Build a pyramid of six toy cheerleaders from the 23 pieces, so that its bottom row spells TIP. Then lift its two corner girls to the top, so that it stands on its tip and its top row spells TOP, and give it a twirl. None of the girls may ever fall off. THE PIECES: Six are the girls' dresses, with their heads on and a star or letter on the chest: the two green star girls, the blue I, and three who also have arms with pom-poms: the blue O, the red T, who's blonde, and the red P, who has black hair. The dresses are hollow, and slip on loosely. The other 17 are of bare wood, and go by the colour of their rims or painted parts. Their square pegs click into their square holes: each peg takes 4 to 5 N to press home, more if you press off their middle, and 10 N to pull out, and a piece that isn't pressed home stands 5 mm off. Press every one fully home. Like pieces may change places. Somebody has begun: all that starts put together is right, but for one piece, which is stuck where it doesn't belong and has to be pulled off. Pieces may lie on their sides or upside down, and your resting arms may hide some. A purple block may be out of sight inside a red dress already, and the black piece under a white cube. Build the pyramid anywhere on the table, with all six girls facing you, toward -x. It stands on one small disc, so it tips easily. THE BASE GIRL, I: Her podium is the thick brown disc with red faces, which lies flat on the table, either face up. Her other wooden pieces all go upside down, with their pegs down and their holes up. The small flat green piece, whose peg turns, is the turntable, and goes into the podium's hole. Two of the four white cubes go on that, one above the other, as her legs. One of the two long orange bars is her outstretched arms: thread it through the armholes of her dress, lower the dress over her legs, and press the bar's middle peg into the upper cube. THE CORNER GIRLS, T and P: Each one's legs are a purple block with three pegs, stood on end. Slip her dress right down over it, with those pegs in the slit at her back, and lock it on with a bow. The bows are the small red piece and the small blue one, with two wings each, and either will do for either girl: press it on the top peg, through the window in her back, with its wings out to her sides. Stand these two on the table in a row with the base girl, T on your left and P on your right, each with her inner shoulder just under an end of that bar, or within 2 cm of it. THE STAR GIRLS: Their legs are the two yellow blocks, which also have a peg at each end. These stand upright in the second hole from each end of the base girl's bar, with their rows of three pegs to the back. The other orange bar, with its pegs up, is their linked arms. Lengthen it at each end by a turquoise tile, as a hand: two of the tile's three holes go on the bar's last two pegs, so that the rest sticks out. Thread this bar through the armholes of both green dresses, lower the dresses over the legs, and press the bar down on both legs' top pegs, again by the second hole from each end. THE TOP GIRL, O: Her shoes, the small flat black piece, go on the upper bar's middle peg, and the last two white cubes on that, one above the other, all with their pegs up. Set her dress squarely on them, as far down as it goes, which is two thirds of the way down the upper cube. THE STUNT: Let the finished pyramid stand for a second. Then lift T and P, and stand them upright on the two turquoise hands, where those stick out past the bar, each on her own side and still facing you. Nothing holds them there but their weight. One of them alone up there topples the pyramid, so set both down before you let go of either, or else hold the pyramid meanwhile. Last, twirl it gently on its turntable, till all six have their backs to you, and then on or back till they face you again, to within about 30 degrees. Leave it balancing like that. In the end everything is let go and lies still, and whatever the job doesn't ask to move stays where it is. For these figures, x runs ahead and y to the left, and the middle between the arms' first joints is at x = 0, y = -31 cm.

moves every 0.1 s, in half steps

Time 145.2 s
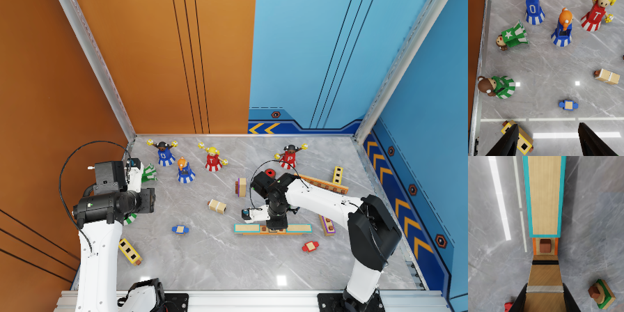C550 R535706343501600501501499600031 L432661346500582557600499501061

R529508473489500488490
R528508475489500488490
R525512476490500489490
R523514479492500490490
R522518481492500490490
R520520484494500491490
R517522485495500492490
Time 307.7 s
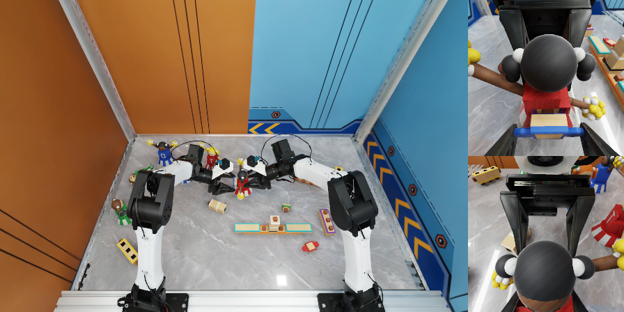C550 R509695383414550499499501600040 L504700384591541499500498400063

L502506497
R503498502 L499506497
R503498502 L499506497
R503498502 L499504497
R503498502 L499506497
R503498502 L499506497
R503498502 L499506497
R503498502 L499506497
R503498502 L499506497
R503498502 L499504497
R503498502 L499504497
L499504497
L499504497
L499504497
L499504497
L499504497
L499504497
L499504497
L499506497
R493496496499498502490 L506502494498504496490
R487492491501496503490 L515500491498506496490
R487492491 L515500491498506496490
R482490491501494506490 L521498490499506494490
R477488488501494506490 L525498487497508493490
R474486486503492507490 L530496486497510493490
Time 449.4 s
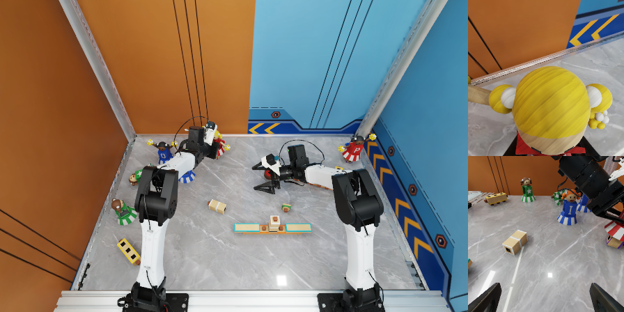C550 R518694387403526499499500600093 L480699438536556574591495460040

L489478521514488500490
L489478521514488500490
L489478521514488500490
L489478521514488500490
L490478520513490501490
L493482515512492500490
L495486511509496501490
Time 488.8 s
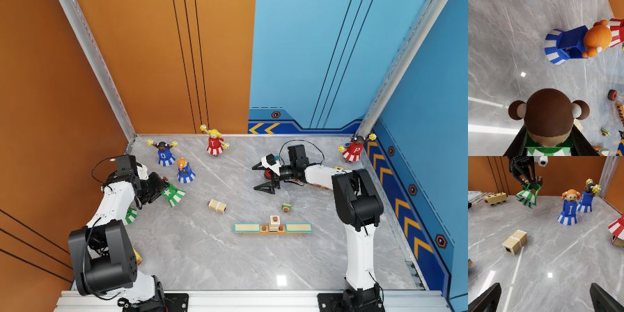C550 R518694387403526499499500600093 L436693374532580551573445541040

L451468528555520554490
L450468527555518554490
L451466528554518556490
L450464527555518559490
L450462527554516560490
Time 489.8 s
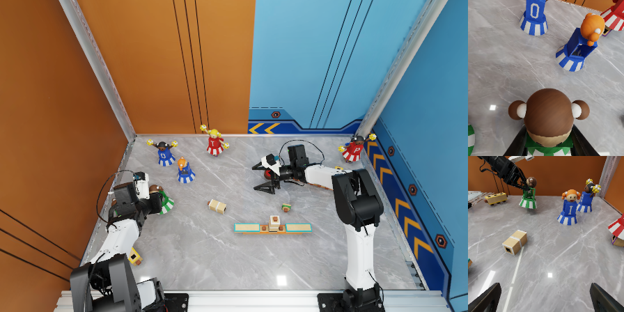C550 R518694387403526499499500600093 L428697369510565575597478505040

L455456514551504558490
L461466516542502546490
L468468520533498533490
L471468527530498524490
L475472524524496518490
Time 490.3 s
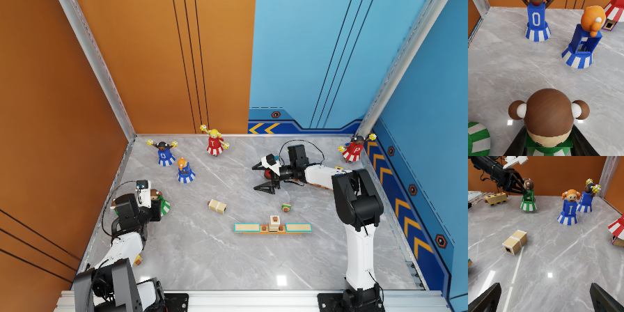C550 R518694387403526499499500600093 L426701367503556582600495500040

L477478521519496515490
L479480518516496512490
L479480518514496511490
L480484516512496510490
L480486516511496509490
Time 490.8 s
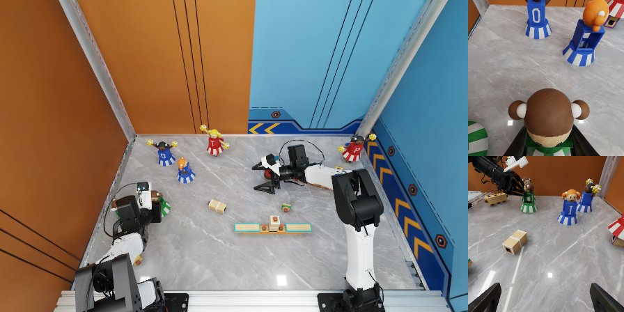C550 R518694387403526499499500600093 L426702367503556583600496499040

L481484514511496509490
L481484514511496509490
L481484511511496509490
L481484511511496509490
L481484511511496509490
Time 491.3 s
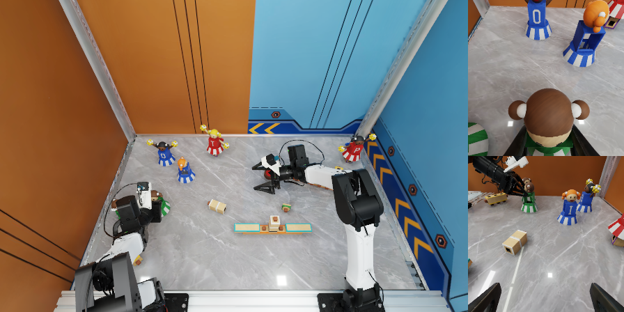C550 R518694387403526499499500600093 L425703367503556583600496500040

L483484513510496511490
L483484513510496511490
L483484513508496510490
L483484513508496510490
L483484513510496511490
L483484513508496510490
L483484513508496510490
L483484513508496510490
L483484513508496510490
L483484513508496510490
L484484511509496508490
L486484510509496508490
L489484510508498505490
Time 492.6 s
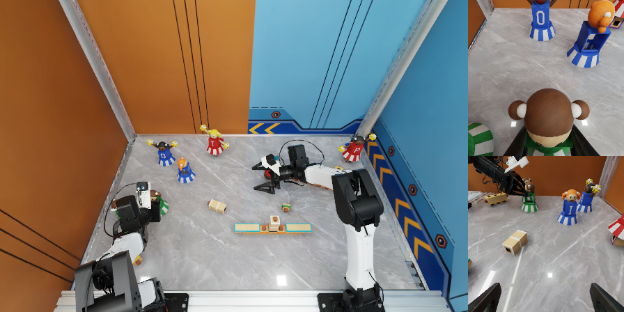C550 R518694387403526499499500600093 L424702368500555583600499501040

L492484509507500504490
L496486507508500503490
L496486507508500503490
L497486508508500503490
L497486508506500502490
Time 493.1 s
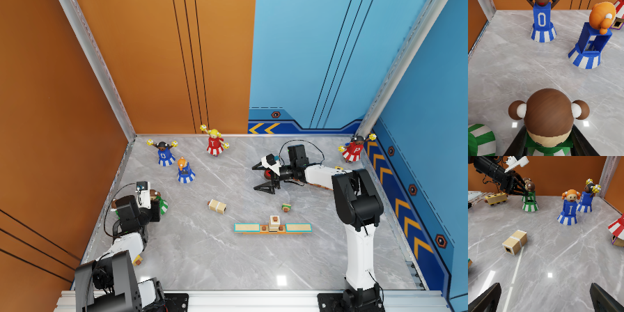C550 R518694387403526499499500600093 L423702368499555584600499501040

L498488506506500502490
L498488506506500502490
L498488506506500502490
L496488510511500502490
L495486516516500505490
L495494511512500503490
L497498508508500503490
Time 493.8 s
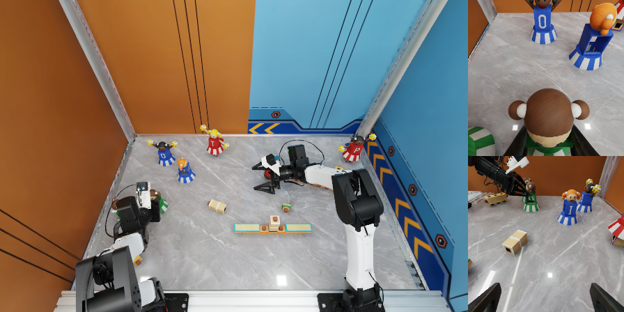C550 R518694387403526499499500600093 L423703369499553585600500501040

L498498503
L499502502503500499490
hold
hold
hold
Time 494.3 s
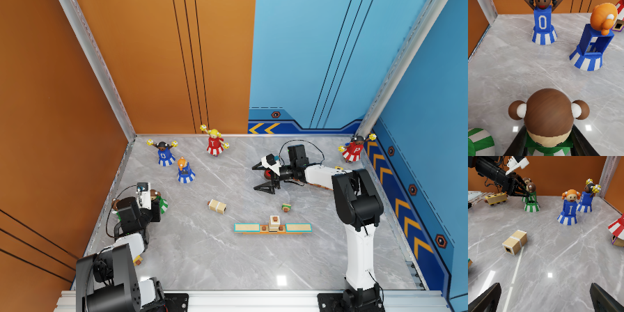C550 R518694387403526499499500600093 L423703369499552586600500501040

hold
hold
hold
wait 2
L503500499500500500532
L503500499500500500532
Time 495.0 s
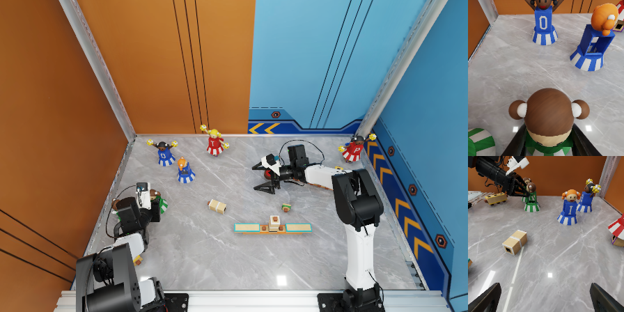C550 R518694387403526499499500600093 L423703369499551586600500501043

L505506496497502498528
L506512494495502497500
L509508475490504496500
L513506454489504495500
L514496440489504495500
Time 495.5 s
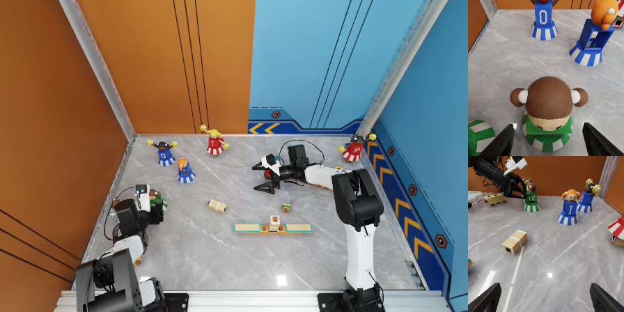C550 R518694387403526499499500600093 L423704367499553585600499502070

L516490437489506495500
L514488438486504496500
L513490435483502494500
L507480445476494489500
L496466457473488487500
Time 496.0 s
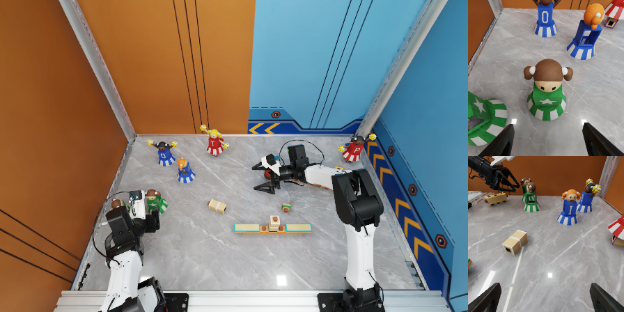C550 R518694387403526499499500600093 L423697356499556583600497504070

L479442473469478485500
L466426478466470486500
L456422479465462485500
L455426478463460484500
L451446476462458485500
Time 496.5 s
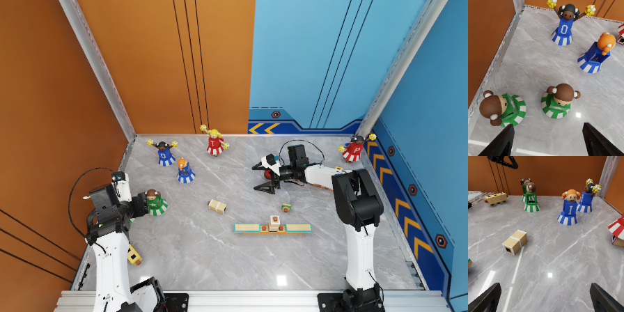C550 R518694387403526499499500600093 L415678357489567574597492521071

L450458475465456487500
L450486475467456488500
L450502475470456491500
L447528476471456493500
L450538478476458497500
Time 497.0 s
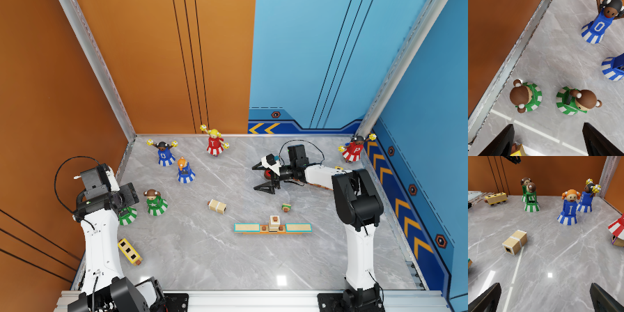C550 R518694387403526499499500600093 L405678356479579557589492545071

L460528481481466500500
L471524482486474500500
L480522483487480501500
L485524483488486500500
L489526484488488500500
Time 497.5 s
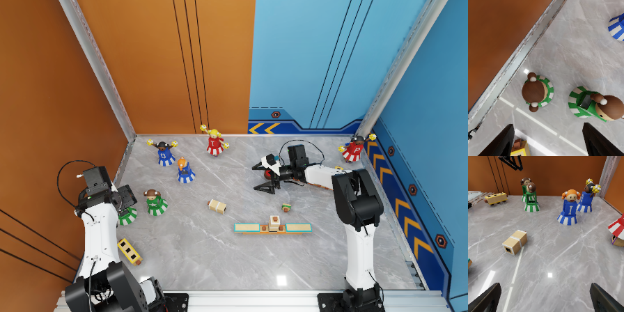C550 R518694387403526499499500600093 L401684354474584547583495556071

L491526485488490500500
L491522487490492501500
L491520487490492501500
L491520487492492502500
L491520487490492501500
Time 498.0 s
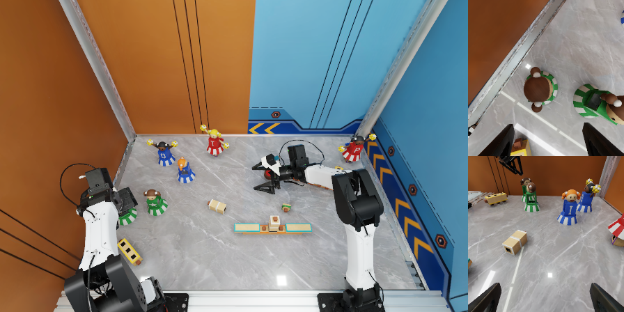C550 R518694387403526499499500600093 L401688353474586543581496558071

L493514488493492500500
L492508490494494501500
L495502490496494502500
L495502490496496502500
L496502491496496502500
L496502491496496502500
L496502491496496502500
L498502489496496502500
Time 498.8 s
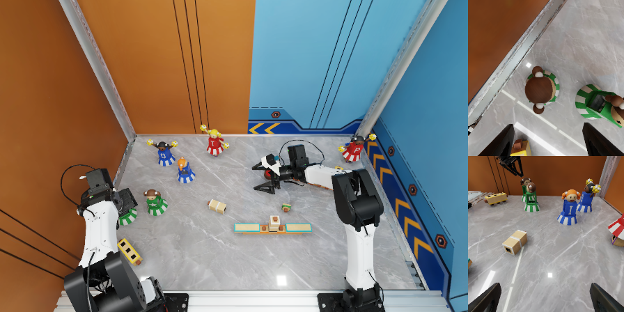C550 R518694387403526499499500600093 L400689353473587542581496559071

L498502489496496502500
L499502490
L498500492
L498498492
L499498494
L499498494
L499498494
L500498493
L499498494
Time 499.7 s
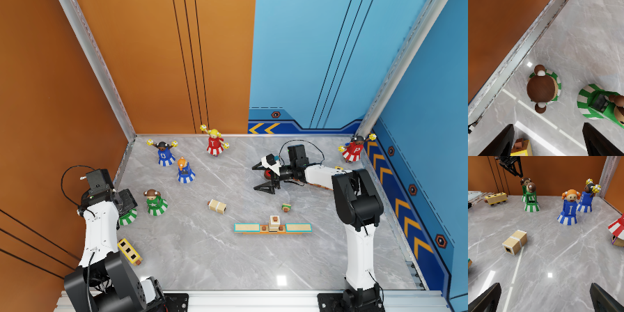C550 R518694387403526499499500600093 L400690353473587541580497560071

L499498494
L502498494
L502498494
L500498496
L500498496
L500498496
L500498496
L500498496
L500498496
L502498494
L502498497
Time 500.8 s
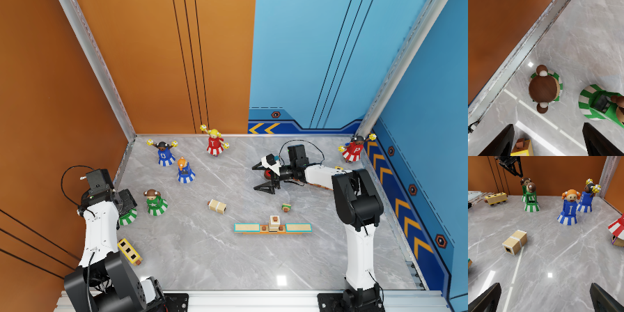C550 R518694387403526499499500600093 L399690352472587540580498560071

L502498497
L494508510501500503500
L483518523506500506500
L479532529504500505500
L479544529
L479544529
L478540527
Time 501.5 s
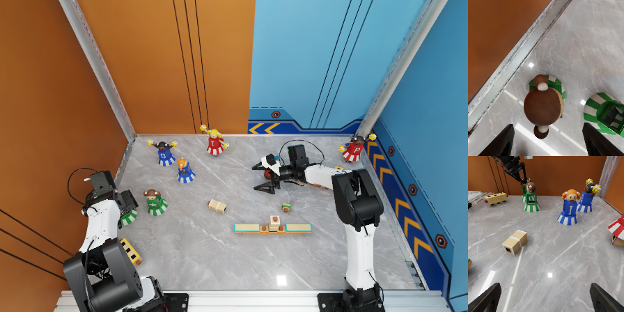C550 R518694387403526499499500600093 L397697356471587540579499561071

L477538528504500505500
L478536527504502505500
L483524523
L485522516
L486518515
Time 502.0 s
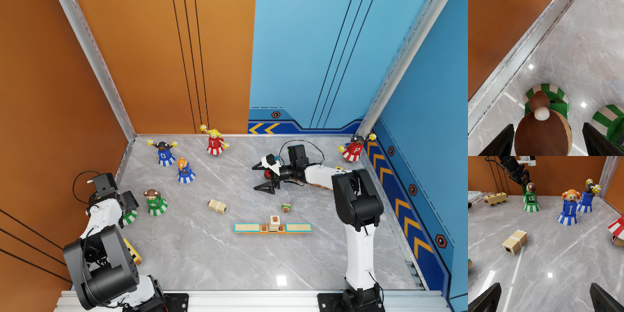C550 R518694387403526499499500600093 L394703359470586541579498561071

L488522511499502502500
L489524510
L492518509
L494516506
L494516501497502501500
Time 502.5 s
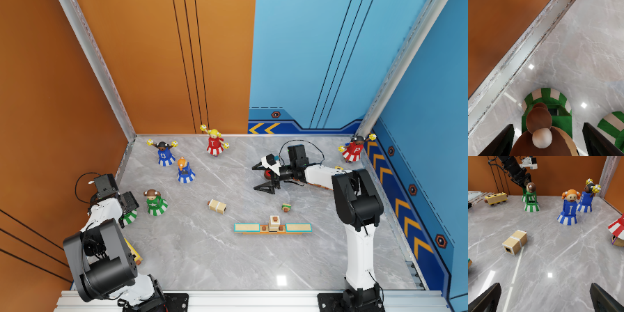C550 R518694387403526499499500600093 L393707360470586541579499561071

L497520498496502500500
L497518498
L498512499
L498508499
L497508498
L497508498
L498508499
L498508499
L498508499
L498508499
L498508499
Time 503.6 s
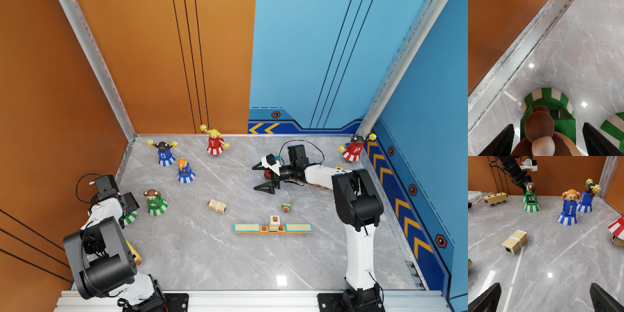C550 R518694387403526499499500600093 L393708360470587540579499562071

L498508499
L498504499
hold
hold
hold
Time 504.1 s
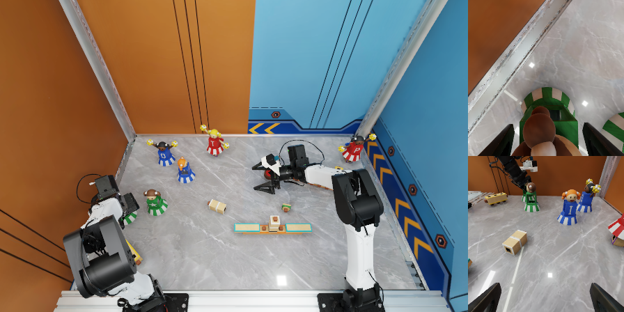C550 R518694387403526499499500600093 L393709360470587539579499561071

L498500499500502500460
L500500500500500500460
L500500500500500500460
L500500500498500499460
L500500500498500499461
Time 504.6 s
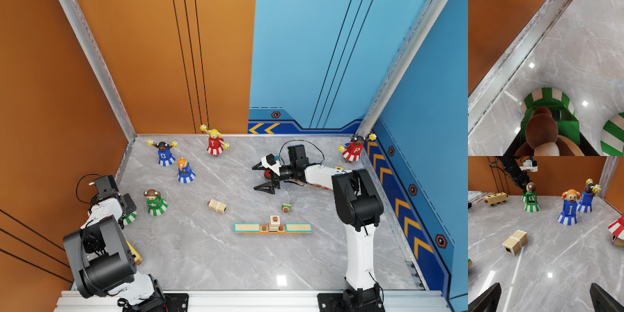C550 R518694387403526499499500600093 L393709360471587539579499561040

L500500500498500499461
L505488492495500497490
L510476485492500495490
L514460483490502494490
L515444484492504495490
L524424477492512495490
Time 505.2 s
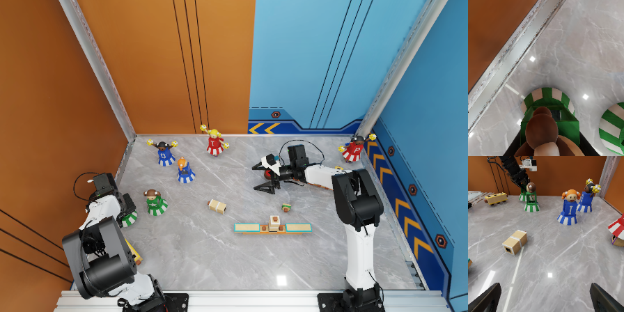C550 R518694387403526499499500600093 L394706357474590534580501560040

L535410470493518496490
L551396457492524495490
L565390442491528492490
L576386437491534492490
L582388434493540493490
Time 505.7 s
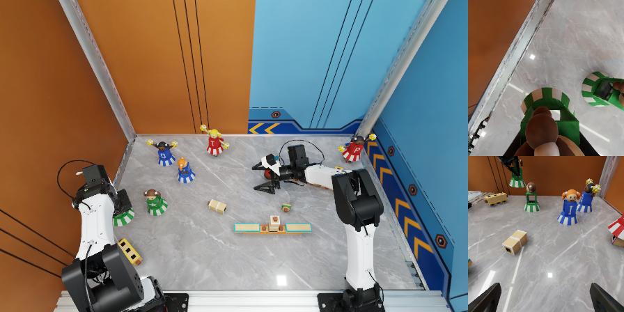C550 R518694387403526499499500600093 L401687350478591534587503550040

L584402442494548494490
L585416452494556494490
L579442465496560495490
L575460475497562493490
L573476478497562493490
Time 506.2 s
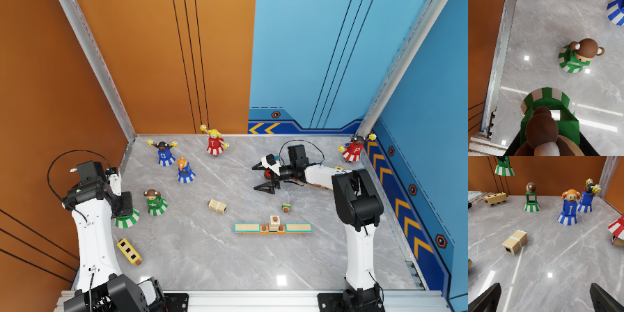C550 R518694387403526499499500600093 L412676343490593535598503521040

L572480480500562493490
L572478480502562494490
L572478477504564493490
L574478474505564492490
L572480472505564492490
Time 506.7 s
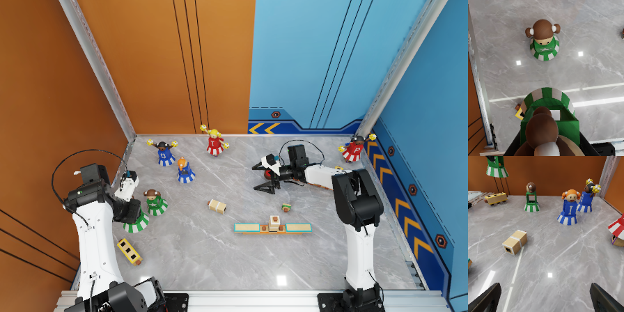C550 R518694387403526499499500600093 L422675339504594534599501485040

L574480469506564490490
L573482468506562490490
L573482464508562488490
L574482462508562488490
L572482465509562487490
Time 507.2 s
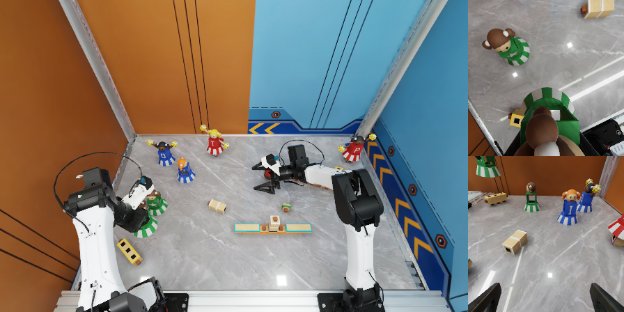C550 R518694387403526499499500600093 L430674334516593532590500455040

L571482467511562486490
L564494481516560486490
L560506495521558490490
L554530516521550490490
L547544537523544491490
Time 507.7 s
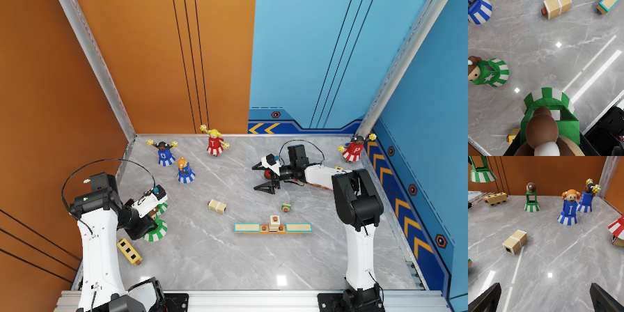C550 R518694387403526499499500600093 L438678332530591528568501427040

L535536541523532491490
L532542547520526491490
L532548547518520490490
L536558544515520488490
L538560534510518488490
